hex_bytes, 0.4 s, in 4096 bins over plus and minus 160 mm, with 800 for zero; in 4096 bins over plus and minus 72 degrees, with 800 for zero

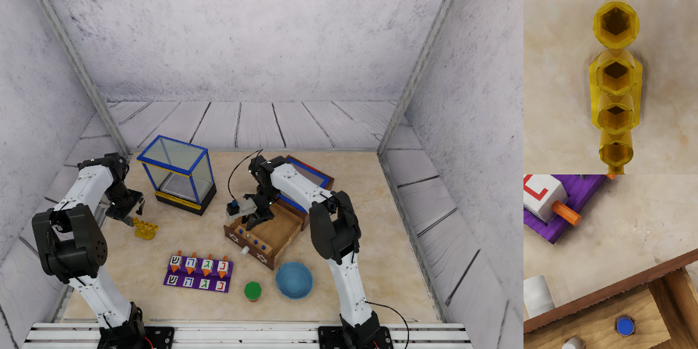R -50 779 453, -48 82 -30, -49 3 87, 29. L -420 774 473, 1 100 -1, 31 0 95, 44. Camera 879, 0 76 65, 100 0 0

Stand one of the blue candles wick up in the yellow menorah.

8048068BB8017FE803B166FC7CE53F6E07A986174D
